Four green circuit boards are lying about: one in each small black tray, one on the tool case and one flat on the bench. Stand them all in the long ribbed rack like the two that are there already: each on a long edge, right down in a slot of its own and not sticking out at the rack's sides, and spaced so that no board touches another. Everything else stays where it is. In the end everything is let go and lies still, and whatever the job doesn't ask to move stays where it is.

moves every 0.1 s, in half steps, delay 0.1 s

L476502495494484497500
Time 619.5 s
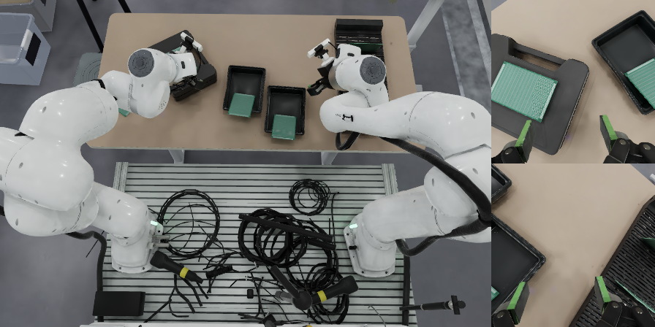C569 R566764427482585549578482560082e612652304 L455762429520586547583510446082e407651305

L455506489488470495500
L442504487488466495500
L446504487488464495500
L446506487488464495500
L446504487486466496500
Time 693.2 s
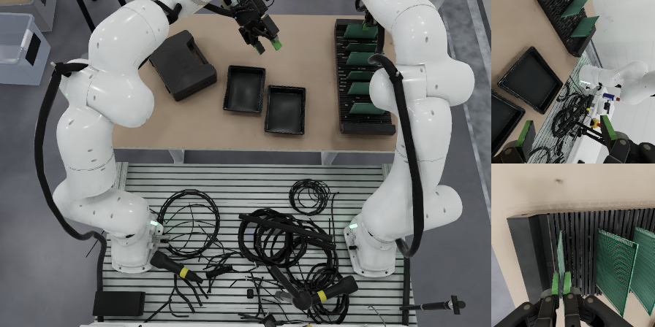C569 R614769487500600499495499400008e606682369 L524729427558565451550424458082e426672358

R498450504
R498430497500500500540
R499430494500500500540
R499432489500500500540
R497432483500500500540
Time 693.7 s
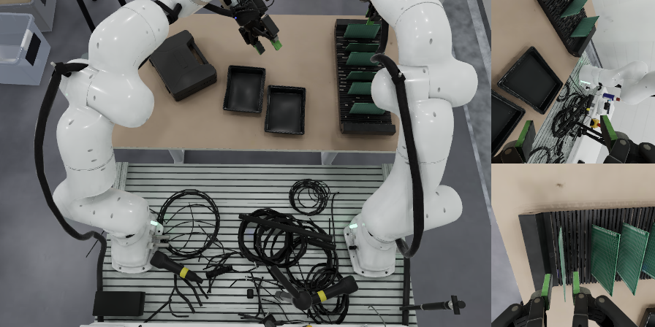C569 R614757487500600499496499400029e607680367 L524729427558565451550424458082e426672358

R499434473500500500540
R498438469500500500540
R499450466500500500532
R498458469500500500525
R498470476500500500517
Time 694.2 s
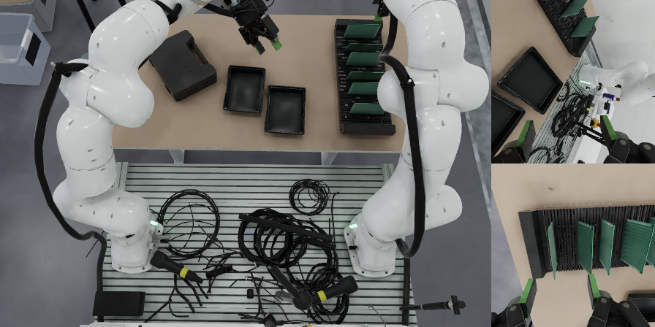C569 R614743480500600499496499400069e607674361 L524729427558565451550424458082e426672358

R497476483500500500509
R500486491
R498494497
R497496499
R497494499
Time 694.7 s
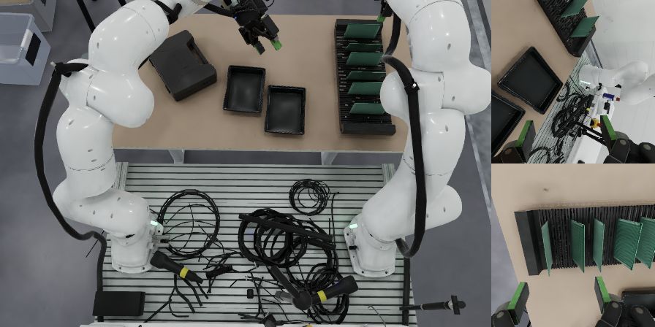C569 R614739478500600499496499400082e607671358 L524729427558565451550424458082e426672358

R498494501
R500494500
R500496500
hold
hold
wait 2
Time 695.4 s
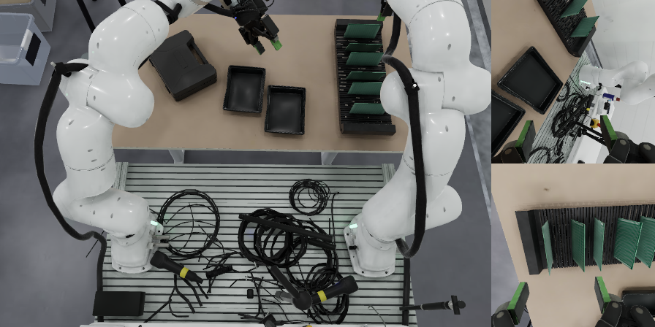C569 R614739478500600499496499400082e607671358 L524729427558565451550424458082e426672358

hold
hold
hold
hold
hold
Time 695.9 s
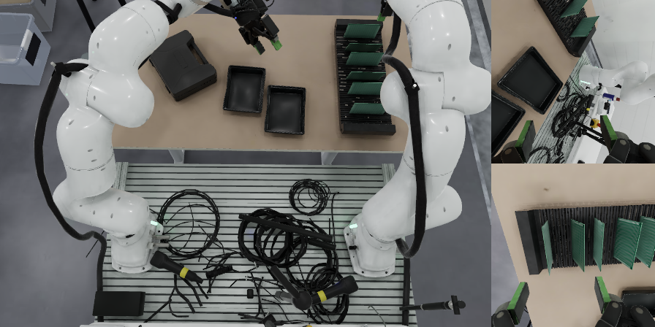C569 R614739478500600499496499400082e607671358 L524729427558565451550424458082e426672358

hold
hold
hold
hold
hold
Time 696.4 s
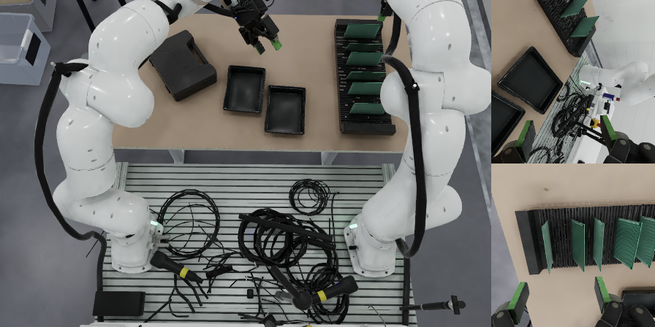C569 R614739478500600499496499400082e607671358 L524729427558565451550424458082e426672358

done
